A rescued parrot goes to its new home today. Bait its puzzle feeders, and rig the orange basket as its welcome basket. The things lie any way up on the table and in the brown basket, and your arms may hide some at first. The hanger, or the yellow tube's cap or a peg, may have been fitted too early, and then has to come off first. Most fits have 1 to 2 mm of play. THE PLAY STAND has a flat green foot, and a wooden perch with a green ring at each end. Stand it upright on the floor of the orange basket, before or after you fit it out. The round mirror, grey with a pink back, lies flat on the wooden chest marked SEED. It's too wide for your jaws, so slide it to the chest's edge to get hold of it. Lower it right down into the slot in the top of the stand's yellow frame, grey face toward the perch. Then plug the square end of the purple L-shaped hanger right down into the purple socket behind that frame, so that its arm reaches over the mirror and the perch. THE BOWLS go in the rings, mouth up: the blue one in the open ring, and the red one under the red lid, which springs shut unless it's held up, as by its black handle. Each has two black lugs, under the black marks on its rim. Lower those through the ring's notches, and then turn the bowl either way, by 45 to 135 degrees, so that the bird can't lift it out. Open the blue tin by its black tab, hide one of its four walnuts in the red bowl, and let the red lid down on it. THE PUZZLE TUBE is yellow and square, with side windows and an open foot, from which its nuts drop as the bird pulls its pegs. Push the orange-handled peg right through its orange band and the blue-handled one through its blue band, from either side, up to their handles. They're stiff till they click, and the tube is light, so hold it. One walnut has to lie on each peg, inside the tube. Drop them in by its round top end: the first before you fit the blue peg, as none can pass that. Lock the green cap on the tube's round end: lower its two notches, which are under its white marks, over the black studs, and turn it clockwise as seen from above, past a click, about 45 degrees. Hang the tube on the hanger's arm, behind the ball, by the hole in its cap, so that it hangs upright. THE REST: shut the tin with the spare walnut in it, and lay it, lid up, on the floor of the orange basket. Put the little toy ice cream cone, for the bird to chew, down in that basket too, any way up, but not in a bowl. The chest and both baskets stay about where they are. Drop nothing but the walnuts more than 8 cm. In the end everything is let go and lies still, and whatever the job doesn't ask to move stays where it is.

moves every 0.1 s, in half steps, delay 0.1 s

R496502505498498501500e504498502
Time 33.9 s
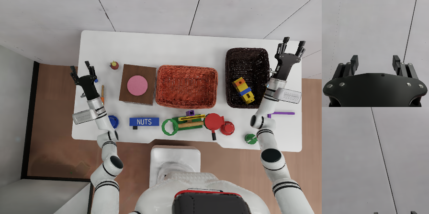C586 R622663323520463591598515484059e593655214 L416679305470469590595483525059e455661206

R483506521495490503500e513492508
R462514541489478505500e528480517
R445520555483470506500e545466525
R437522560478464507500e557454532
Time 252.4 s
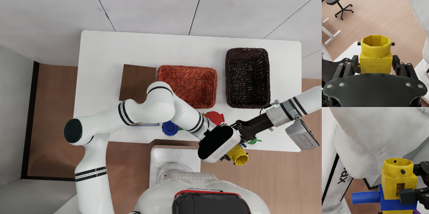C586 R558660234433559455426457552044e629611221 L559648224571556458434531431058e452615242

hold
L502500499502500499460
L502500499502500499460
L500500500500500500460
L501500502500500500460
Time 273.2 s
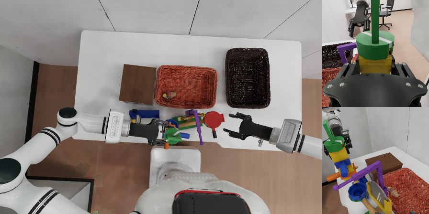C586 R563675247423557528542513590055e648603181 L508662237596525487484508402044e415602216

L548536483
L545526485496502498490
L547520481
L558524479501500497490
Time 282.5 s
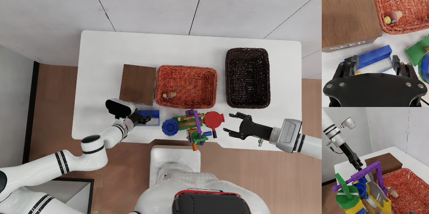C586 R563675247423557528542513590055e648604181 L477704258527590533593483468058e413600213

L469520508482476516500
L470520505482476516500
L474520505481478515500
L480518506484482513500
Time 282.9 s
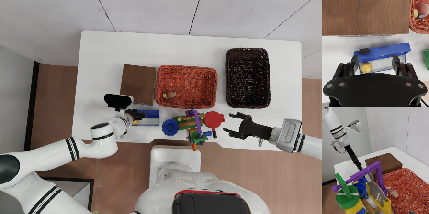C586 R563675247423557528542513590055e648604181 L470708258511597524599492488058e418600221

L486514504489486509500
L493514500493490507500
L496514501495494503500
L497514502497496502500
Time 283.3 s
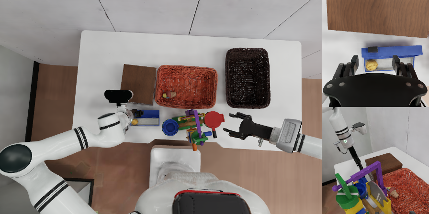C586 R563675247423557528542513590055e648604181 L467711259503598517600498497058e423602226

L495514503497496502500
L497514502495496503500
L497514502497496502500
L501508502
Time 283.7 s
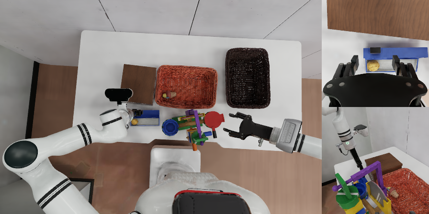C586 R563675247423557528542513590055e648604181 L466714259500599514600499500058e424604227

hold
hold
hold
hold
L499518503501500502479
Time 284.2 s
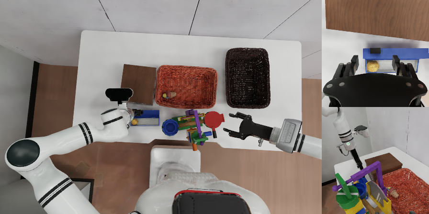C586 R563675247423557528542513590055e648604181 L466715259500599514600500501058e425605228

L499532506501500502479
L501530502498500501486
L501524502
L501522502
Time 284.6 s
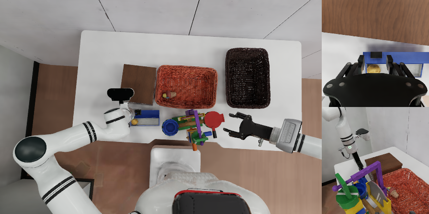C586 R563675247423557528542513590055e648604181 L465720260499599514600501501038e426608229

L501520502
L500514500
L500512500
L500514500
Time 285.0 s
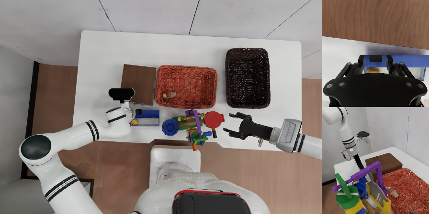C586 R563675247423557528542513590055e648604181 L466723261499599514600501501037e427610229

L501516502
L501516502
L500510500
L501504497
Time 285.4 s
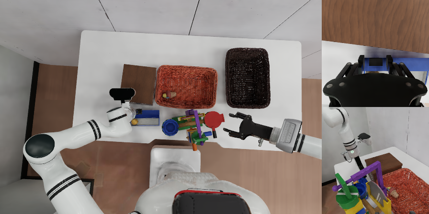C586 R563675247423557528542513590055e648604181 L466726261499599514600501501037e427612230

hold
hold
L501500497499500498481
L501500497499500498481
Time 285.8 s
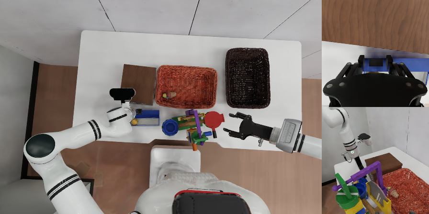C586 R563675247423557528542513590055e648604181 L465726261499599514600501501037e428613230

L498500501500500500487
hold
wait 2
L499496498509500499507
L499494496516500499500
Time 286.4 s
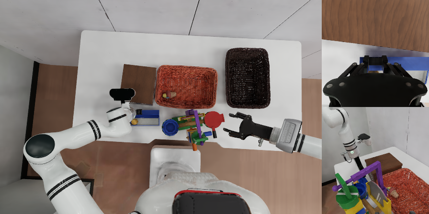C586 R563675247423557528542513590055e648604181 L466726261500599514600500501022e427613229

L500496486517502501500
L500496486517502501500
L500496486517504501500
L500496486517502501500
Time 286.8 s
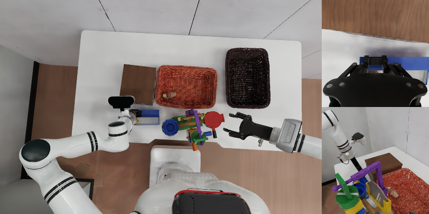C586 R563675247423557528542513590055e648604181 L466724260499596528600500502022e423615225

L500498486517502501500
L502500484516502499500
L502500484516500499500
L502500482517500501500
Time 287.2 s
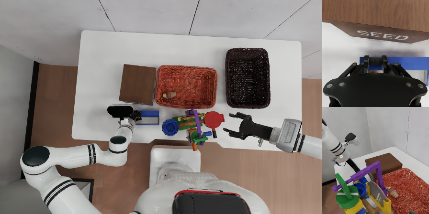C586 R563675247423557528542513590055e648604181 L465723259499591541600500501022e420621219

L503500483517500501500
L503500483516500499500
L503500483516500499500
L503500483516500499500
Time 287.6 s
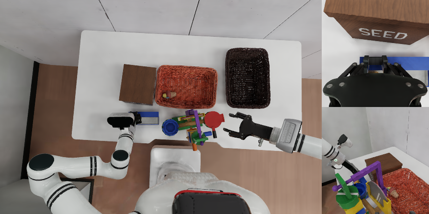C586 R563675247423557528542513590055e648604181 L465722257499585553600501501022e418629212

L503502483516500499500
L503502483516500499500
L503502483518500498500
L502502484518500498500
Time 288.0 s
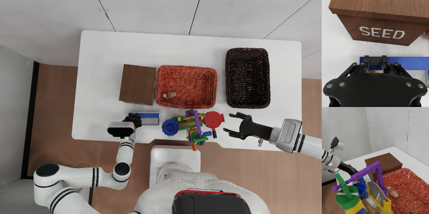C586 R563675247423557528542513590055e648604181 L465722255499577563600500501022e418636204

L502502484517500501500e507530467
L502502484517498501500e511528469
L504502488517500501500
L504502488518500498500
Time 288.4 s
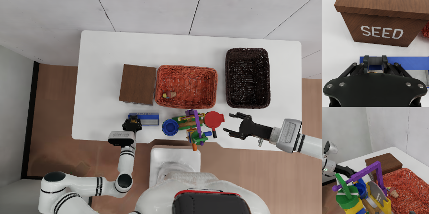C586 R563675247423557528542513590055e648604181 L465722253499568573600501501022e419642196

L502506475518500498500
L502510463517500501500
L502522456510500501500
L503528457
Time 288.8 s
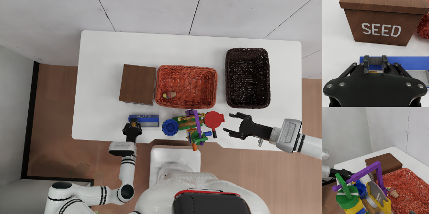C586 R563675247423557528542513590055e648604181 L465723248499558581600500501022e421647187

L502524470
L503532472494500499500
L502534475
L503538472493500500500
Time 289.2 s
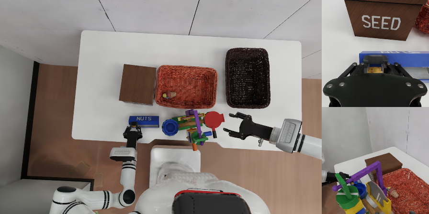C586 R563675247423557528542513590055e648604181 L466726244499557582600500501022e423650183

L502524482
L503518486
L503520486
L503522486
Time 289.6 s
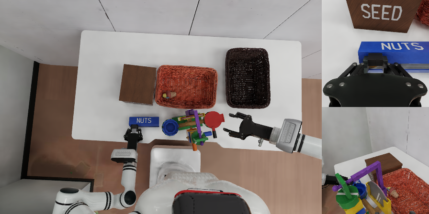C586 R563675247423557528542513590055e648604181 L466730242499558582600500501022e424651182

L502516489
L503516491
L503520491
L503520491
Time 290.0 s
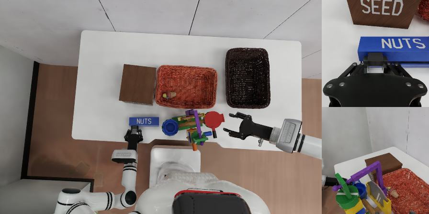C586 R563675247423557528542513590055e648604181 L466732241499558582600500501022e425652182

L502514492
L503508493
L503506493
L503506493
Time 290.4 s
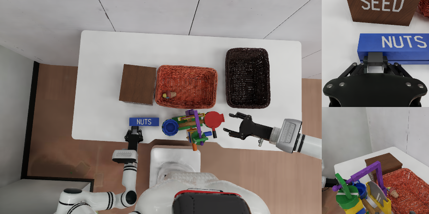C586 R563675247423557528542513590055e648604181 L466734240499558581600500501022e426652181

L503506493
L501504494
L502504496
L502504496
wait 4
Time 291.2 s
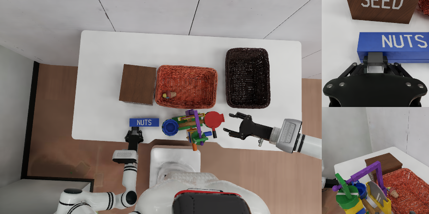C586 R563675247423557528542513590055e648604181 L466735239499559581600500501022e426653181

hold
L501498502502500499514
L500498500502500499513
L498496504501500502509
L498498504
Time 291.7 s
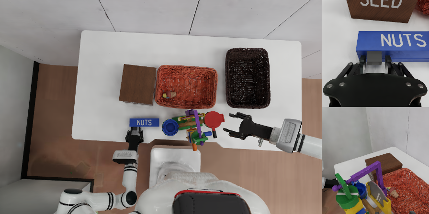C586 R563675247423557528542513590055e648604181 L466735239500559581600500501033e426653181

L498496504
L499498503
hold
L500492493
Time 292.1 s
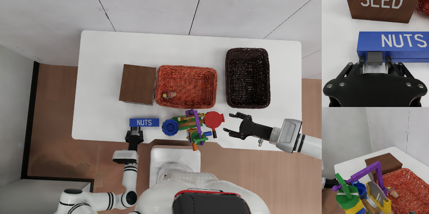C586 R563675247423557528542513590055e648604181 L466735239499559581600500501034e426653181

L500484481
L499474462499498498500
L495466448
L492468455497496488500
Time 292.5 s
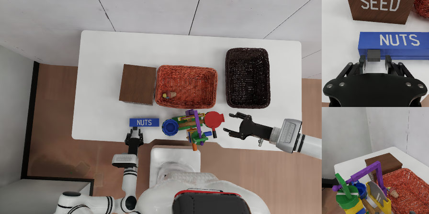C586 R563675247423557528542513590055e648604181 L466731236500559581600499501034e425652179

L488474467494492480500
L483480485491492475500
L485484491488490470500
L482484498486490471500
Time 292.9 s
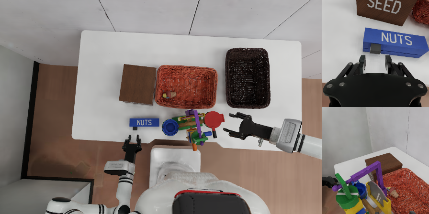C586 R563675247423557528542513590055e648604181 L465725229505562578598482508034e419645177

L482486498486488471500
L481488500484488472500
L481488500483488473500
L481488503483486473500
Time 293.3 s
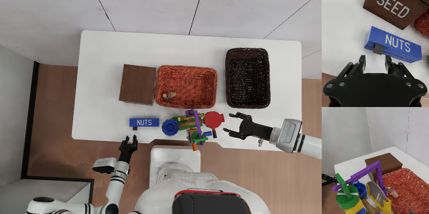C586 R563675247423557528542513590055e648604181 L462723229513568572590462520034e412634181

L481490503481486474500
L482490502480486477500
L483488504480486477500
L486490504479484478500
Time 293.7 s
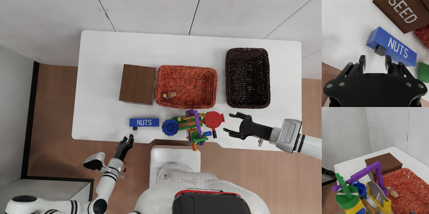C586 R563675247423557528542513590055e648604181 L460721229519575564578449536034e407623187

L484492505477484479500
L488492508477484479500
L488492508478484481500
L491492508476484482500
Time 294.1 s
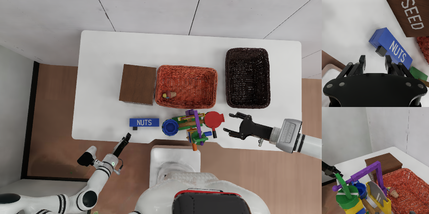C586 R563675247423557528542513590055e648604181 L458720230525581553563445555034e405611192

L493494507475484483500
L495492510475484483500
L496494512473484484500
L497496514474482486500
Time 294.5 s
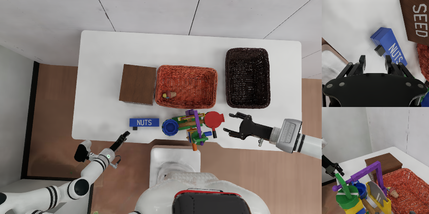C586 R563675247423557528542513590055e648604181 L457719231530586541546449573034e406601197

L501496516475482488500
L506498517472482490500
L510496522472482490500
L519496528473480489500
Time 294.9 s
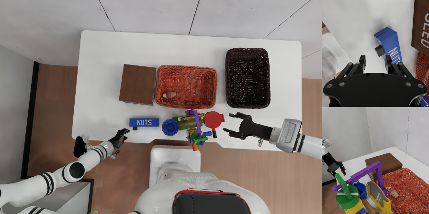C586 R563675247423557528542513590055e648604181 L458718233533590527531462587034e409595204

L520498527473480491500
L530502531471482493500
L536500536472482494500
L540504536475484498500
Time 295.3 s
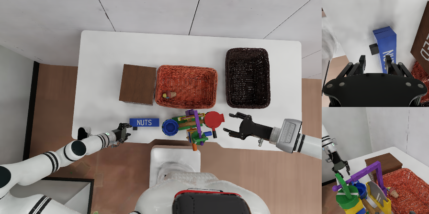C586 R563675247423557528542513590055e648604181 L461719237535592515515478596034e414592214

L541506533478488500500
L537504528486492500500
L521502515493496500500
L514508507493498500500
